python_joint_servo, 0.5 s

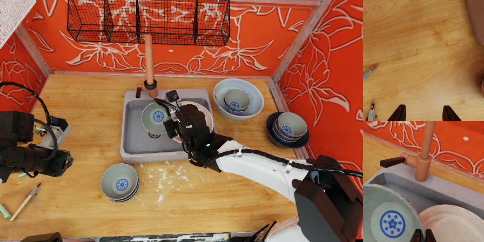R joints 42 96 58 14 18 -1, 400 -16 178, 85 34 -39, 43 -89 14, 6. L joints 5 63 52 -58 7 18, 239 305 146, 37 -10 -92, -25 -97 0, 38. Camera 0 0 717, 56 -7 -83, -3 -100 7
right.servo_j([0.729, 1.672, 1.004, 0.244, 0.323, -0.016])
right.gripper.move(0.006)
left.servo_j([0.088, 1.095, 0.909, -1.016, 0.128, 0.323])
left.gripper.move(0.038)

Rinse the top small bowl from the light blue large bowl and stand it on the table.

right.servo_j([0.767, 1.814, 0.790, 1.136, 0.417, -0.375])
right.gripper.move(0.000)
